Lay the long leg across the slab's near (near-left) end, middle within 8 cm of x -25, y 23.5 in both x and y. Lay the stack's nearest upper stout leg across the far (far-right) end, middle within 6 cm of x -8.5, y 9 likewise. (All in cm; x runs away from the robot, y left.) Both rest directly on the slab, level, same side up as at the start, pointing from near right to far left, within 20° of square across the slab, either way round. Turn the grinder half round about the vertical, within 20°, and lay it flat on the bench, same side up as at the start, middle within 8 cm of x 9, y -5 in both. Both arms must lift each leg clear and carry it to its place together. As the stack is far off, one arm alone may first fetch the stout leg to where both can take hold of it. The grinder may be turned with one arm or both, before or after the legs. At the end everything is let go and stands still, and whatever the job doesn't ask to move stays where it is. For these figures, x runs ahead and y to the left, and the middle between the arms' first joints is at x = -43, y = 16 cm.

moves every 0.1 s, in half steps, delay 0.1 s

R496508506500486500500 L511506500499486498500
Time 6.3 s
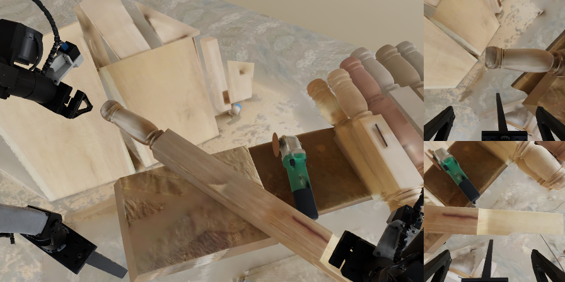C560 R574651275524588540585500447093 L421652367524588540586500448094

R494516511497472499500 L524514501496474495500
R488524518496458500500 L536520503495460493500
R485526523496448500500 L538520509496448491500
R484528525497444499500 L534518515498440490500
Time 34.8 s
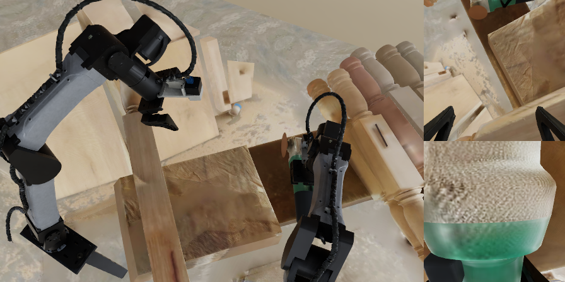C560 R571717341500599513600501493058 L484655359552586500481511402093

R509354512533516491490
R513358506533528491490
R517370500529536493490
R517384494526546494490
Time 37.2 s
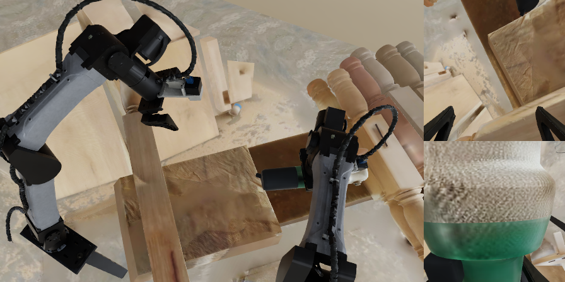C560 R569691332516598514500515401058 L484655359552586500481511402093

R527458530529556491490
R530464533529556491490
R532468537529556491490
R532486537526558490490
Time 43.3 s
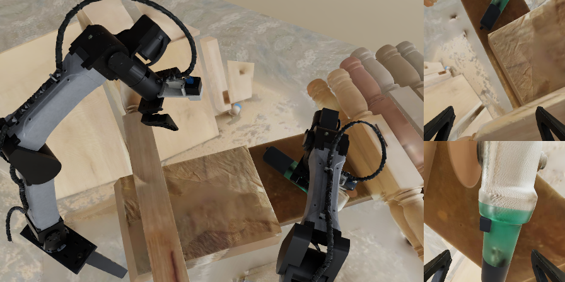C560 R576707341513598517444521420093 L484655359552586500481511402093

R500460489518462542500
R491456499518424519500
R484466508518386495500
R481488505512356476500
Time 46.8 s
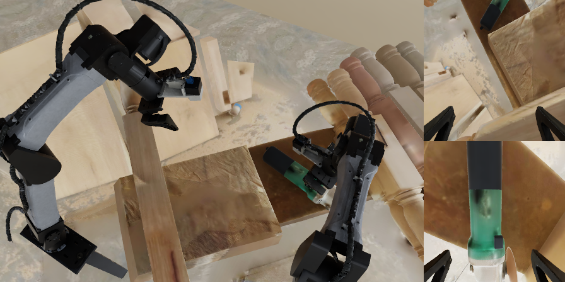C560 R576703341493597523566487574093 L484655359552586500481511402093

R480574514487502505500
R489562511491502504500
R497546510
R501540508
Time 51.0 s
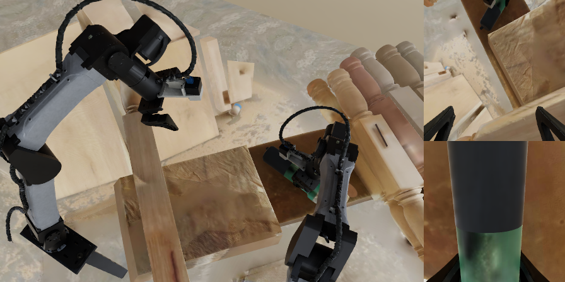C560 R572721344490598517569495573058 L484655359552586500481511402093

R499406513513558506490
R498406511514564508490
R496406512513566510490
R494406511513566512490
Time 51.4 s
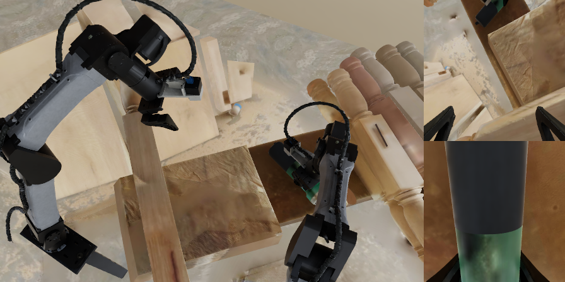C560 R574721345495598517584495554058 L484655359552586500481511402093

R490406513514566514490
R487406516514566514490
R487410516514566514490
R486414518514564514490
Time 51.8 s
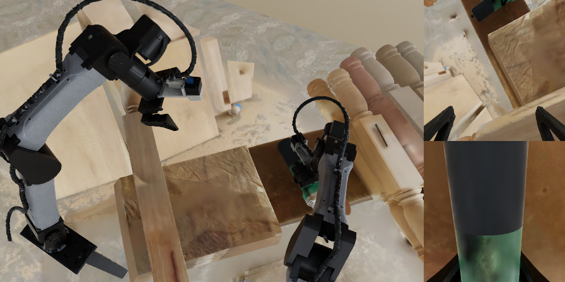C560 R574721345497599516595498531058 L484655359552586500481511402093

R488434518513550510490
R494448517514538508490
R499460520512528504490
R499464520514524503490
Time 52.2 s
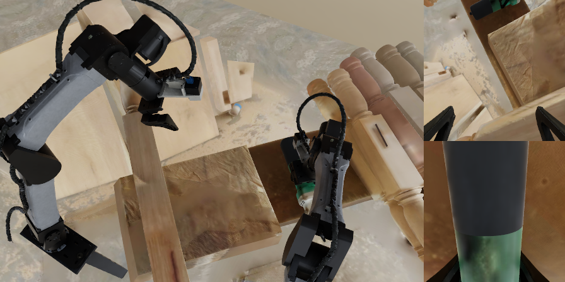C560 R572721344497599515598500520058 L484655359552586500481511402093

R501464519514524503490
R503464518514524503490
R501462519512524504490
R501462519512524504490
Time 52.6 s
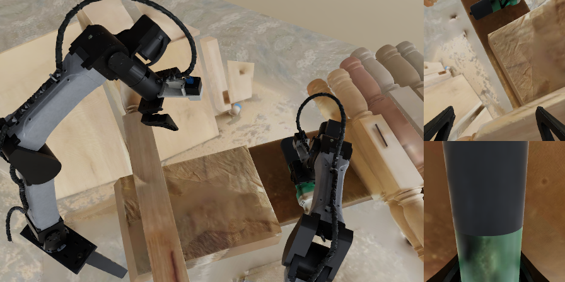C560 R572721344497599515598500520058 L484655359552586500481511402093

R501462519512524504490
R502462521514524503490
R501472519512524504490
R498480518510518505490
R494486513507510506490
R492486512507506506490
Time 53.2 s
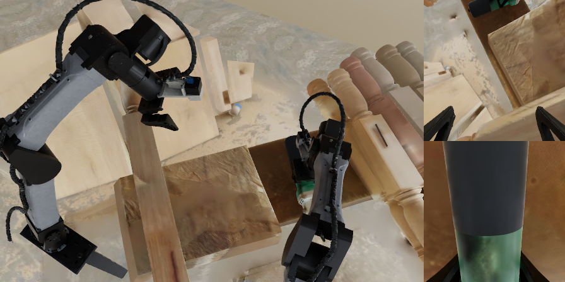C560 R573721345500599516599498511058 L484655359552586500481511402093

R489492511505504507490
R491498510505504507490
R491504510503504507490
R493506509502504506490
R491506510502504506490
R493506509502506506490
R493506509502506506536
R493506509502506506536
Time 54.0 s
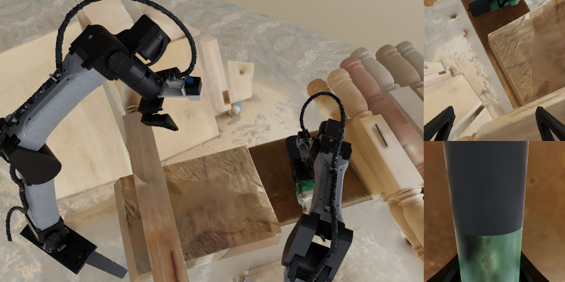C560 R573721346501599517599498510062 L484655359552586500481511402093

R492506507502502506530
R487512494496494506500
R486514486491492505500
R488516485491492505500
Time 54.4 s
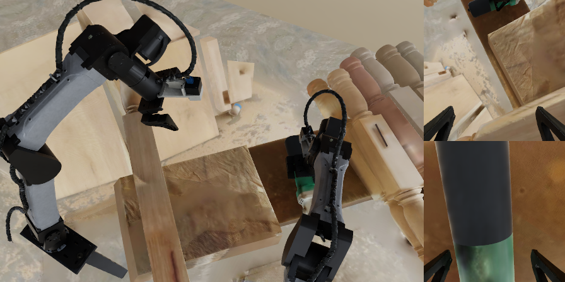C560 R574720349501598522600498505092 L484655359552586500481511402093

R490514485491492504500
R492514486493494503500
R496508491496496500500
R499502496
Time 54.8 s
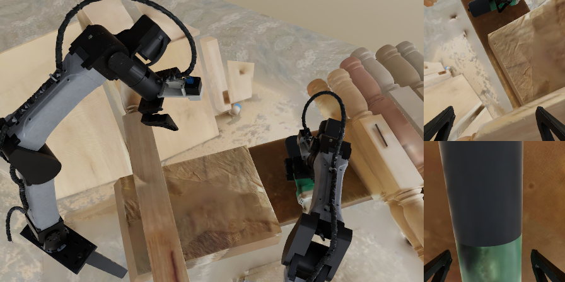C560 R573722347498598518600500507092 L484655359552586500481511402093

hold
hold
R501472491502500499500
R501444487506500498500
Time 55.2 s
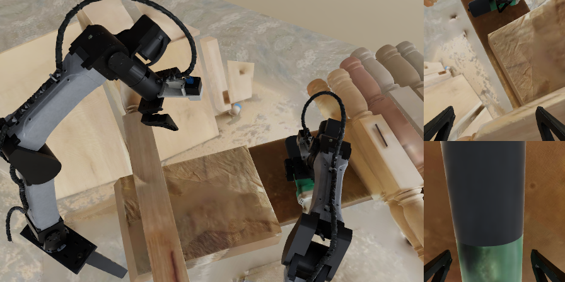C560 R573722347498598518600500508092 L484655359552586500481511402093

R504396477509500496500
R510346475516500492500
R511358483518500491500
R541362480522496485500
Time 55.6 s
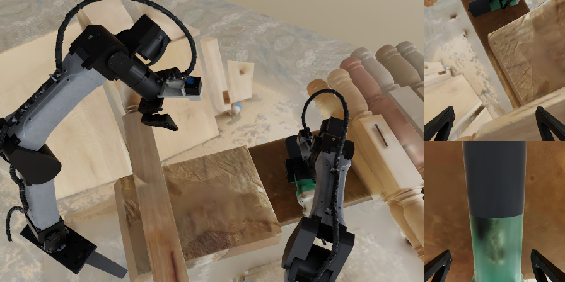C560 R572710344499598520600499510092 L484655359552586500481511402093

R575378473523494481500
R597402469519494478500
R604412470518494476500
R598418477518490474500
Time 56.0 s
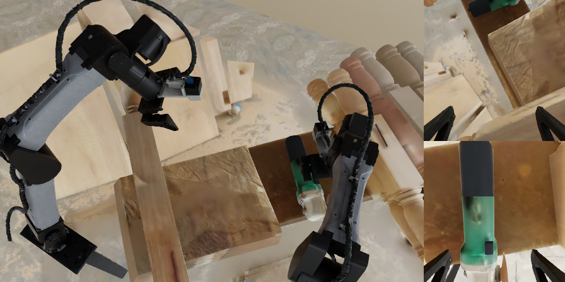C560 R583700339505596527599492512092 L484655359552586500481511402093

R573428489517490476500
R573426495520490475500
R580422495521490472500
R593416492523490472500
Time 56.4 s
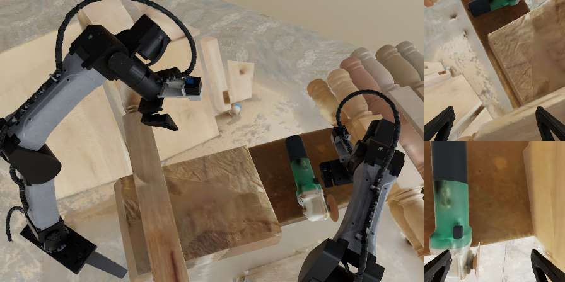C560 R593697337509595530597485517092 L484655359552586500481511402093

R583418492522492474500
R587424492523492472500
R585436493523490472500
R585438493523488472500
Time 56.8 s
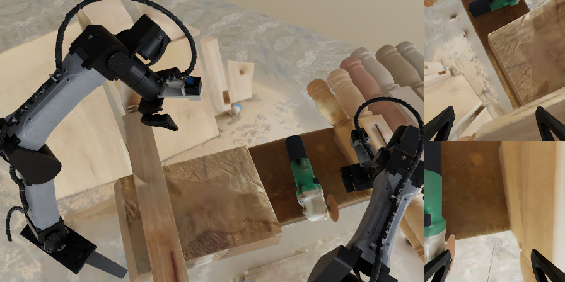C560 R606693334517592535595475519092 L484655359552586500481511402093

R571442496522490474500
R567446496521492477500
R555450498520492479500
R548450501519492482500
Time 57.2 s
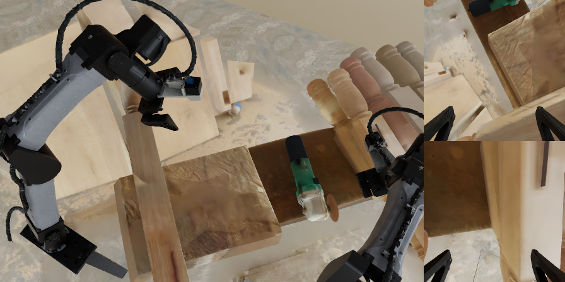C560 R616693332522589541592467522092 L484655359552586500481511402093

R541450501517494483500
R537452501516496485500
R532456500516496485500
R528458500515496488500
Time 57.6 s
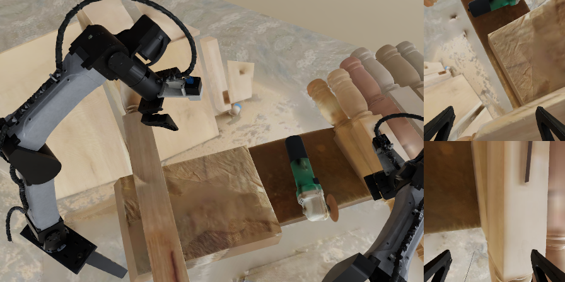C560 R621691332524586544590463523092 L484655359552586500481511402093

R528460500515498488500
R528456500515498488500
R528456500513500489500
R520458501512500491500
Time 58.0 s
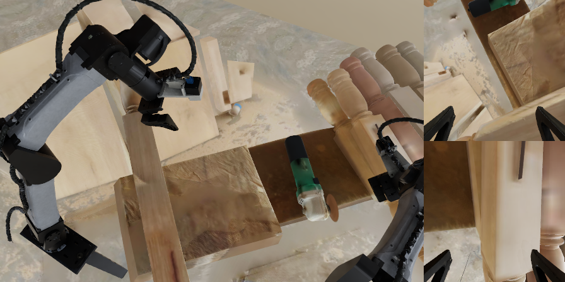C560 R623692331525585546589460524092 L484655359552586500481511402093

R516458502512500491500
R512458504512500493500
R512458504512500493500
R514460503512502493500
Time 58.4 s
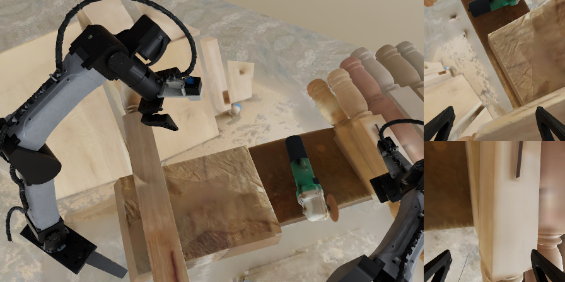C560 R624692331525585546588460525092 L484655359552586500481511402093

R514458503510502492500
R511462502510502492500
R507464502509502495500
R503468503507502495500
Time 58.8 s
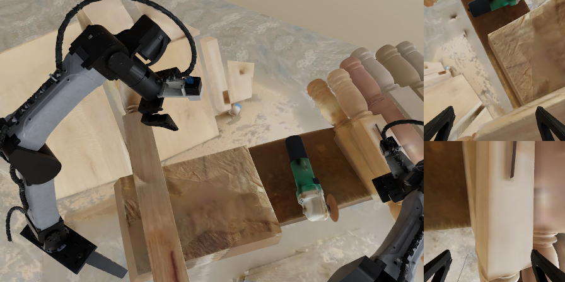C560 R625689331527583549587458523092 L484655359552586500481511402093

R500482500
hold
R500506500
R500506500
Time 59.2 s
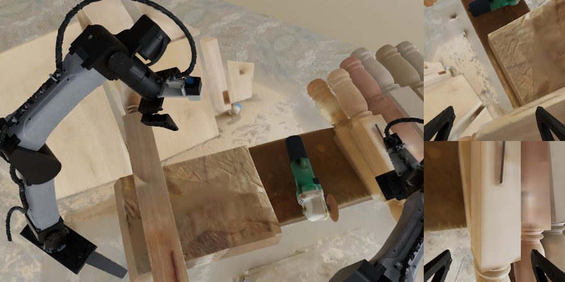C560 R625686331529581550587456522092 L484655359552586500481511402093

R500506500
R500506500
R500506500
R500506500
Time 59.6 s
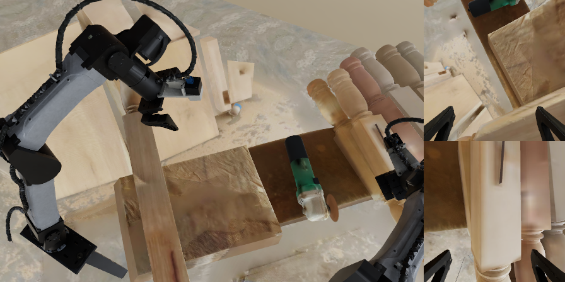C560 R625686331529581551587456522092 L484655359552586500481511402093

R500506500
R500506500
R500508500
R499508498
R499510498
